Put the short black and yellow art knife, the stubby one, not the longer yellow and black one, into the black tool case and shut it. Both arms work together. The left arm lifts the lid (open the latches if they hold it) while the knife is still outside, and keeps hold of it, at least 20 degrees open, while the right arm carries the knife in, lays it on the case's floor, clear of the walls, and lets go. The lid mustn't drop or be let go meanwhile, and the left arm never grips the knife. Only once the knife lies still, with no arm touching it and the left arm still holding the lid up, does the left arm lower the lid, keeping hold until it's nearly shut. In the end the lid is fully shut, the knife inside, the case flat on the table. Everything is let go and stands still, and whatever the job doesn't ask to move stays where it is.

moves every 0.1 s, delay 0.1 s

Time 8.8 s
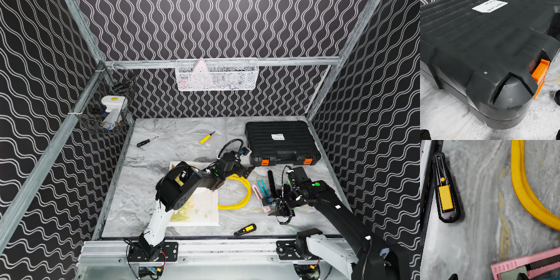C552 R556707316443582499489493599044 L545709382576535555559500419093

R497497485496492497500
R497497486496492497500
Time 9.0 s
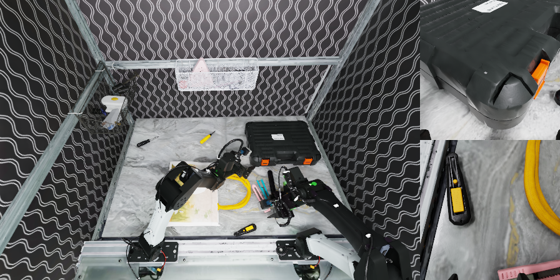C552 R555707314445583495483494598044 L545709382576535555559500419093

R496497485496491497500
R496497485496491497500
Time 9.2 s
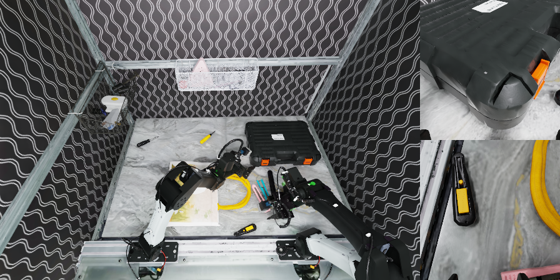C552 R554707313446584493480495598044 L545709382576535555559500419093

R496497486496492497500
R497496486496492497500
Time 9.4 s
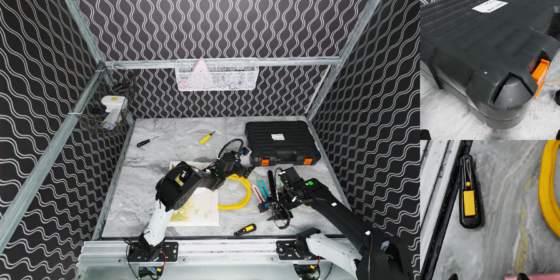C552 R553707311447584490475496597044 L545709382576535555559500419093

R498496488496494497500
R500496491497496498500
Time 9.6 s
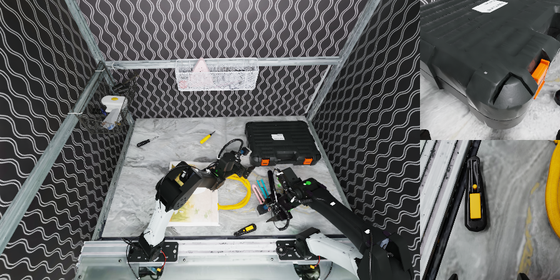C552 R553707310449585487472497596044 L545709382576535555559500419093

R501496492497498499500
R501496493497499499500
